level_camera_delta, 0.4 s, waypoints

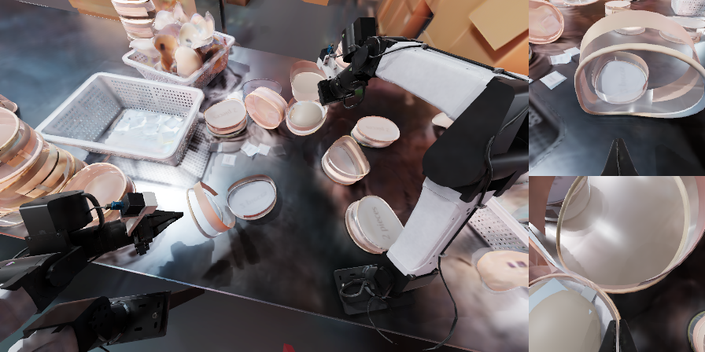R 225 369 510, -10 84 54, 94 -10 32, 5. L -178 425 119, 80 38 46, 51 -1 -86, 0. Camera 530, 6 87 49, 100 -7 0

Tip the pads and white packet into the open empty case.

R430460480512450505495 L500501499500500500500
